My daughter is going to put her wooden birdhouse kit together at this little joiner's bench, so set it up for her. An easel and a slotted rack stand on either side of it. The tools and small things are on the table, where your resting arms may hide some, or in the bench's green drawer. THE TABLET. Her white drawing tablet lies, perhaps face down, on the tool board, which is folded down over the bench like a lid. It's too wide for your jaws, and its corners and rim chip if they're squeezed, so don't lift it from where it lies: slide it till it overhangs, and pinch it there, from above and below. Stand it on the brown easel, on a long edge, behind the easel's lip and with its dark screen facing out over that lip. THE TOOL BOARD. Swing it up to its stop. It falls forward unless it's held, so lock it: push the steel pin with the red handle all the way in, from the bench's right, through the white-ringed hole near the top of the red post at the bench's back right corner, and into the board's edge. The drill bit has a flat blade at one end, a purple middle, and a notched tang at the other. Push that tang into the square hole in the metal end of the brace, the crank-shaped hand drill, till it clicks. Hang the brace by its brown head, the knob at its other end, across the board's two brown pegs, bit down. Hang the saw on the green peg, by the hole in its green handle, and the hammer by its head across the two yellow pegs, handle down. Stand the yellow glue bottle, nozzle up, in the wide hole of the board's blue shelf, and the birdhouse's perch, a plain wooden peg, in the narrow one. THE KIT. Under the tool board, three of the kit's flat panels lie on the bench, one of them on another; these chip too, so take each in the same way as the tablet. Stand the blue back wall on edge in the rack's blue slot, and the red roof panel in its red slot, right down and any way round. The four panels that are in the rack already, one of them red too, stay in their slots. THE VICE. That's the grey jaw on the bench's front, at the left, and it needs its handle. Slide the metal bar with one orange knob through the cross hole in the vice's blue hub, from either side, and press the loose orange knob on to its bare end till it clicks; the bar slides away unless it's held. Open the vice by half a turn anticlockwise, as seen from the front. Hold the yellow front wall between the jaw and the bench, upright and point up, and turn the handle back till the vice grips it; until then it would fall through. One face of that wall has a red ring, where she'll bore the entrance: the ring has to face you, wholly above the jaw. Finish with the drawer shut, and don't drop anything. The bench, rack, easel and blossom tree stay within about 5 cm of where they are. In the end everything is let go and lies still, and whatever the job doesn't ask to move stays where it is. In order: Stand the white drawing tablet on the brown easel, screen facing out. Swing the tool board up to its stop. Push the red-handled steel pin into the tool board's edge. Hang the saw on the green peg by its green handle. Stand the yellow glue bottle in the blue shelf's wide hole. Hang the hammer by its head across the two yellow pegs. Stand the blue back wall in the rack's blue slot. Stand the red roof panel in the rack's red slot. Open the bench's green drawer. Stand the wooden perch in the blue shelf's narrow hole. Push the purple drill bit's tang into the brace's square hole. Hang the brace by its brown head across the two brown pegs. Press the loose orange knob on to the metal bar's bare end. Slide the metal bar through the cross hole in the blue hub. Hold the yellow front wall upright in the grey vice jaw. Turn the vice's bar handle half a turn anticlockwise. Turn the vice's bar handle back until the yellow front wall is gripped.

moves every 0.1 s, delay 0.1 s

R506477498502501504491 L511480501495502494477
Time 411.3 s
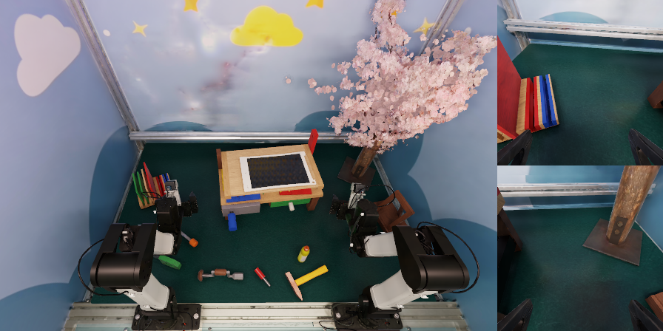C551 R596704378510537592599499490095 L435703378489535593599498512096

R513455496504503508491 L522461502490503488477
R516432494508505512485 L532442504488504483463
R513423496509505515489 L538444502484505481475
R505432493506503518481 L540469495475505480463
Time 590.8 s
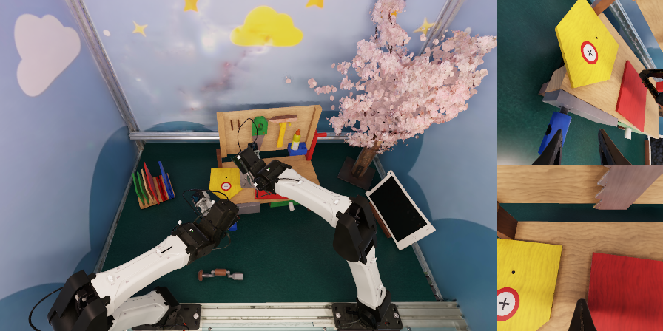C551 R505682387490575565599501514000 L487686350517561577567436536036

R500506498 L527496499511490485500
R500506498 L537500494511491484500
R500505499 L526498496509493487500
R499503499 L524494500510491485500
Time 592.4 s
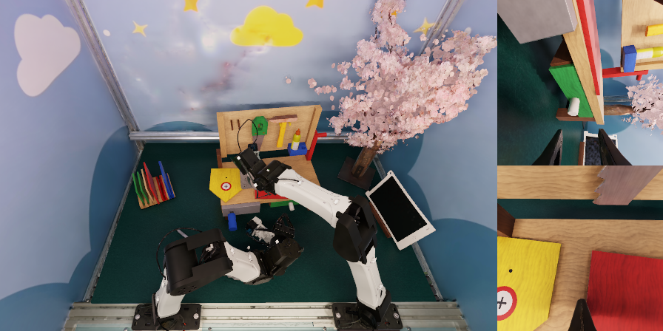C551 R505683386490576565599501514000 L535696353522518596520403514036

L522483505508497486500
L519484505507497488500
L521487506507497490500
L519492504506498492500
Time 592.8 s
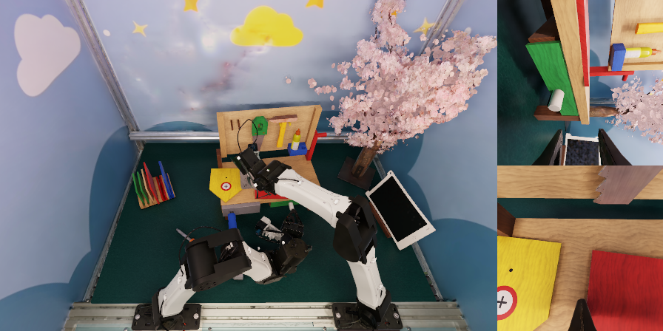C551 R505683386490576565599501514000 L542694356521508597508401507036

L515493502505498494500
L513492501504499494500
L512491501503499495500
L512492500503499495500
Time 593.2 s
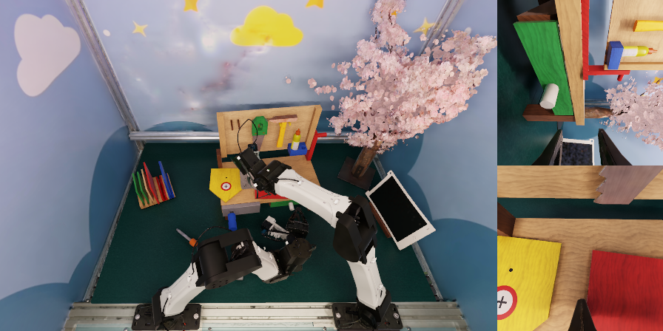C551 R505683386490576565599501514000 L545694357519504598503400503036

L513494500503500496500
L512496500503500497500
L509497499
L506496498
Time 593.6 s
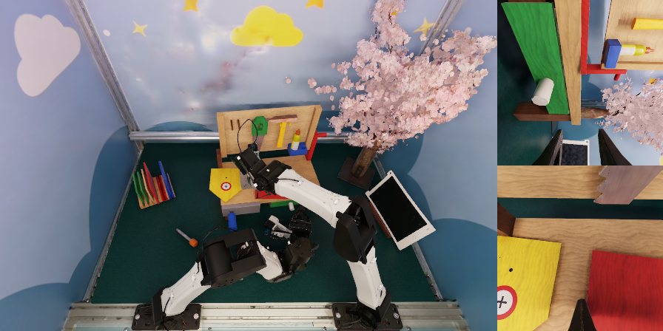C551 R505683386490576565599501514000 L548694358519501598500400501036

L505495497
L505495497
L505495497
L505496497
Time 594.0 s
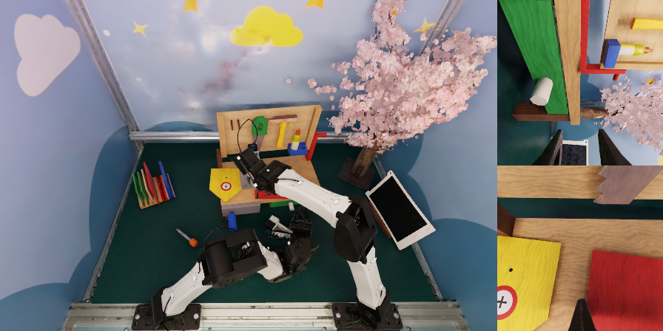C551 R505683386490576565599501514000 L548693358518500598500400500036

L505497497
L503499498
hold
hold
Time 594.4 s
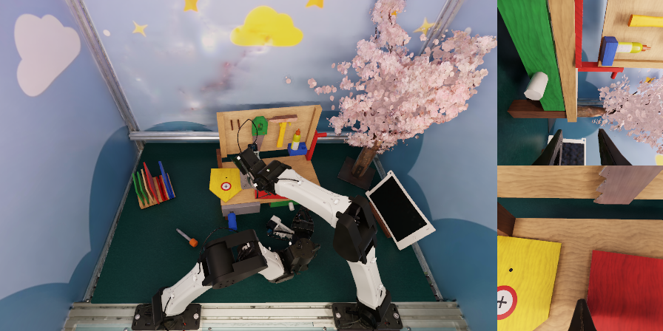C551 R505683386490576565599501514000 L549692358519500598499400500036

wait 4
R498507506
R496515512
R495520516
R495518520501501501500
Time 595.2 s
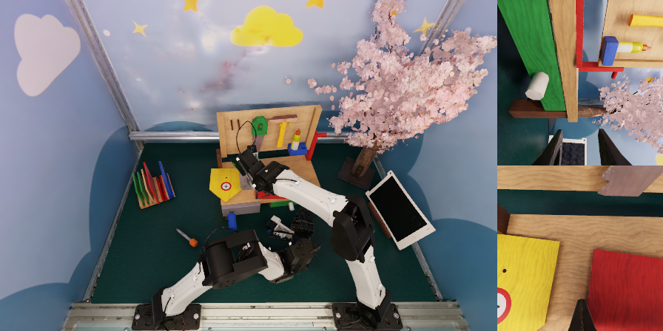C551 R505689388492577563599499514000 L549693358519500598499400500036

R494508517502501502500
R493499514503501503500
R495500509503500503500
R497502506502500502500
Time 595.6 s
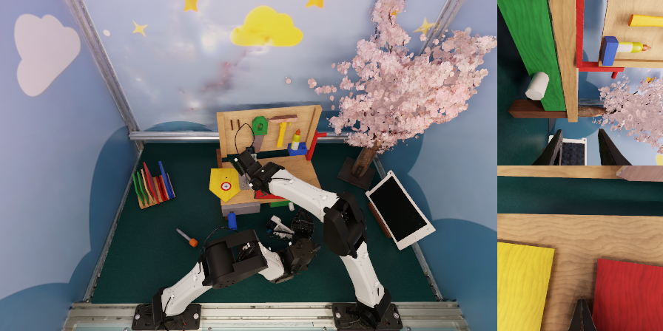C551 R504693391492577563599499513000 L549693358519500598499400500036

R498504505
R499507503
R500508503
R501508502
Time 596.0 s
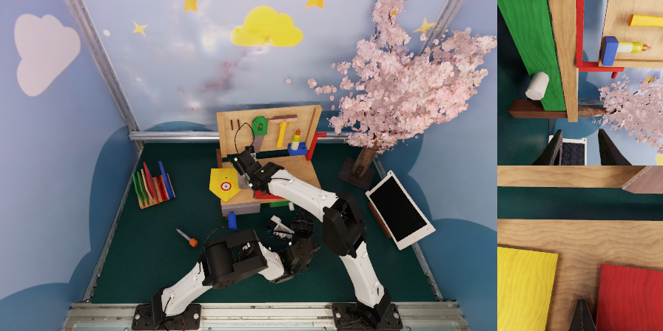C551 R503693392491576564599500514000 L549693358519500598499400500036

R501507501
R502506501
R503506500
R506506500
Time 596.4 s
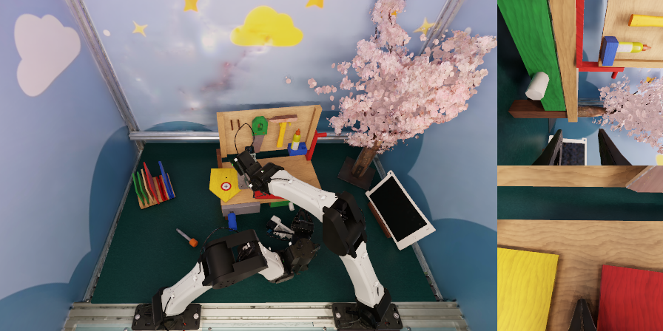C551 R502693392491575565599501514000 L549693358519500598499400500036

R512506497
R519507494
R526507491
R533507489497501497500
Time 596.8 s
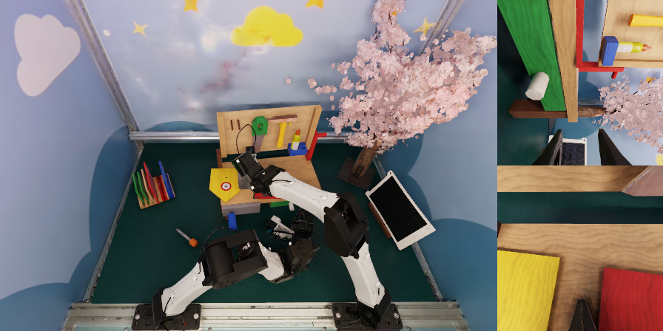C551 R503693392487573567599504514000 L549693358519500598499400500036

R537506488496501496500
R537507487496501496500
R537507487495501495500
R537508486495501495500
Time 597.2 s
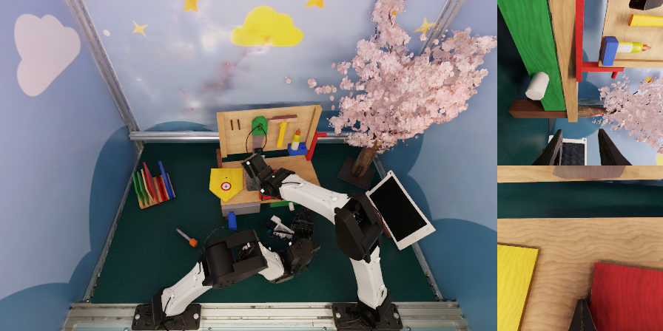C551 R511692391487573568599504514000 L549693358519500598499400500036

R537508486495501495500
R538508485495501495500
R536508486496501495500
R533508486496500495500
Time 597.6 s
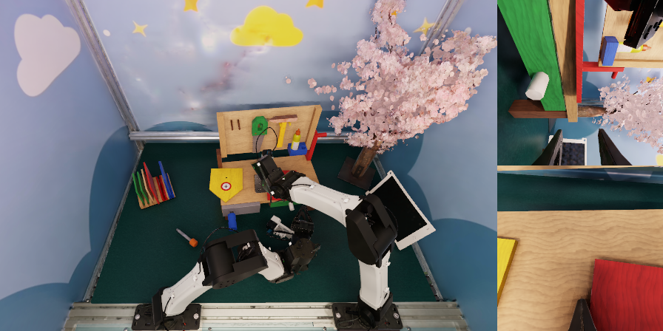C551 R518693389488573567599504514000 L549693358519500598499400500036

R529508487496500495500
R523508488495500495500
R522508489495501495500
R522508488495501495500
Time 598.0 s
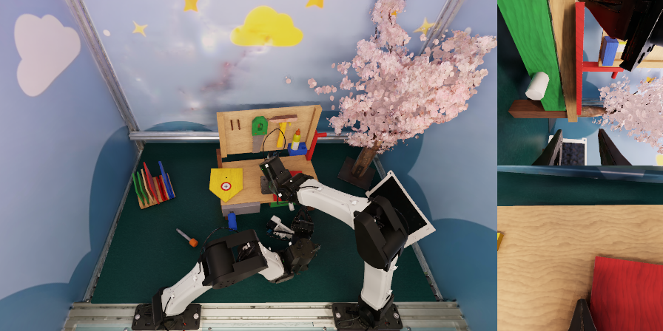C551 R522693388487573567599504515000 L549693358519500598499400500036

R524508488495501495500
R525508487495501495500
R525508487495501495500
R522508488495501495500
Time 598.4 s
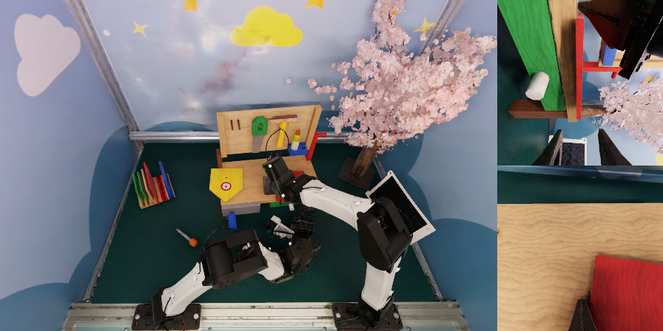C551 R525693387487573568599504515000 L549693358519500598499400500036

R519508489495502495500
R516507490495502495500
R516507490495502496500
R516507490495502496500
R516507490495502496500
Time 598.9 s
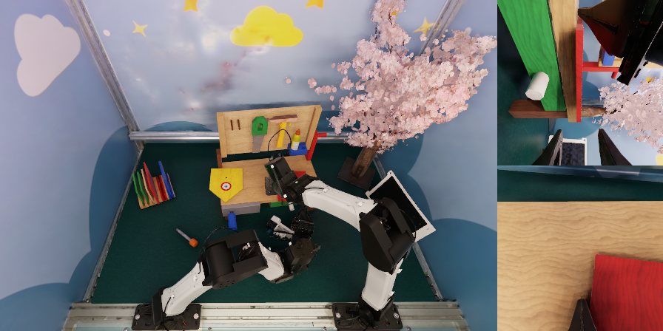C551 R526693387487573567599504515000 L549693358519500598499400500036

R514507490496501496500
R510507492497501496500
R506506494497500497500
R504506496498500497500
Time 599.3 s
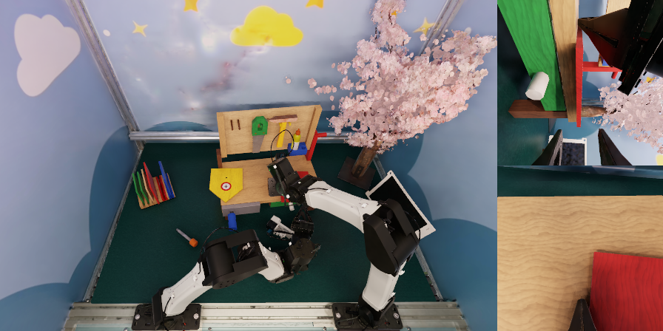C551 R528693386489574566599503514000 L549693358519500598499400500036

R504505497498500497500
R504505497498500498500
R498500496498500498500
R491495495
R490484495
R488474497
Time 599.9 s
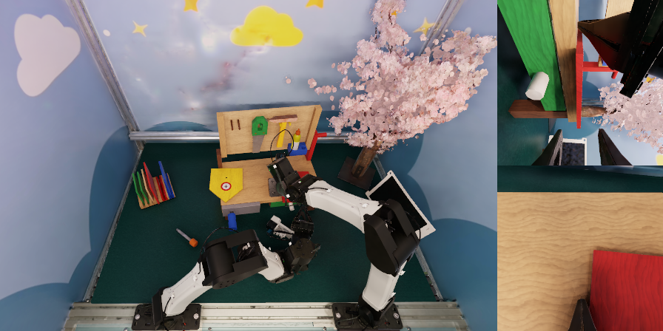C551 R530693384492577563599499513000 L549693358519500598499400500036

R495465501503500502500
R500455505507501505500
R511451507511500507500 L502500500500497500500
R519445507515500509500 L504499501500495500500
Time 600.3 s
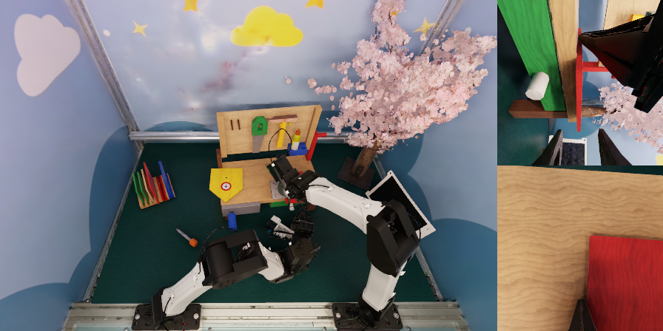C551 R534691380497582558599494513000 L549693358519500598499400500036

R520446509516500509500 L504499501500494500500
R520452508516498509500 L506500501499492500500
R517457508516496509500 L506501501499489501500
R519460507516496509500 L507502501499487501500
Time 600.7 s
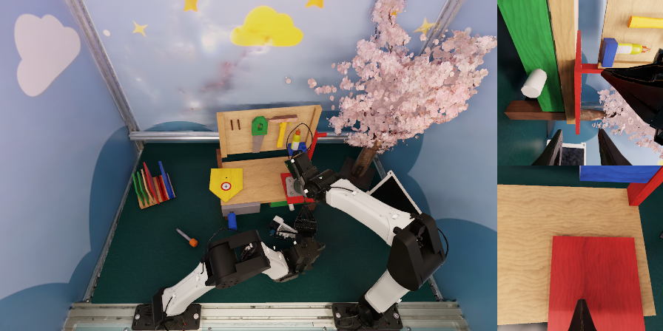C551 R548684377499579562599493510000 L552692359512499599498400500036

R518457509518496510514 L506502501499486502500
R517454510520495510506 L505503502499485502500
R515455509520495510500 L504503502499485502500
R517457507520495510505 L503503501498486502500
